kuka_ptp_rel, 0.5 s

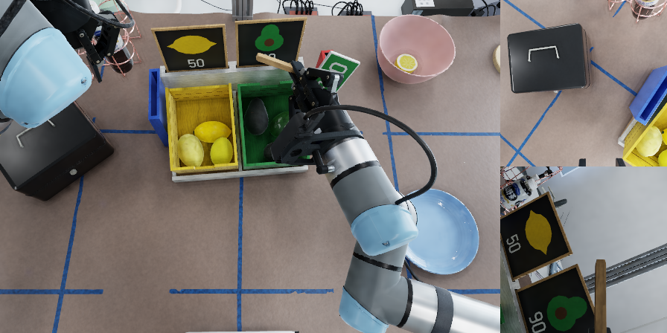R joints 24 -62 98 -26 42 -31, 570 -103 310, 94 31 -16, 27 -37 89, 10. L joints -57 -144 -105 -39 -124 -72, 524 232 359, -11 15 -98, 57 -80 -19, 30. Camera 229 -12 786, 33 -2 -95, -1 -100 2

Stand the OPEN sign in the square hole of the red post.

R: PTP_REL {A1 7.35, A2 0.36, A3 -1.32, A4 -8.46, A5 6.21, A6 -45.90}
R: GRIP(0.0)
L: PTP_REL {A1 0.63, A2 9.39, A3 -5.89, A4 -9.46, A5 -1.91, A6 11.90}
L: GRIP(29.5)
